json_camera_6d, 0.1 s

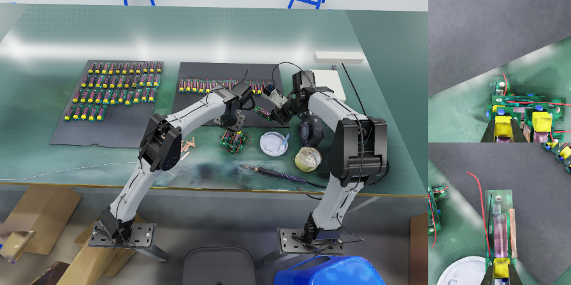R 230 -105 921, -37 13 92, 67 -65 36, 14. L 67 -59 944, 12 30 95, 90 37 -23, 14. Camera 836, 0 -52 -86
{"right": {"position": [0.230, -0.105, 0.921], "rotation": [-0.645, -0.748, -0.158, 0.667, -0.651, 0.362], "gripper": 0.014}, "left": {"position": [0.067, -0.059, 0.944], "rotation": [0.414, -0.882, 0.223, 0.902, 0.365, -0.230], "gripper": 0.014}}

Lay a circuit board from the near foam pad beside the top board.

{"right": {"position": [0.230, -0.104, 0.921], "rotation": [-0.644, -0.749, -0.156, 0.667, -0.650, 0.363], "gripper": 0.006}, "left": {"position": [0.066, -0.060, 0.944], "rotation": [0.414, -0.882, 0.224, 0.902, 0.366, -0.229], "gripper": 0.007}}
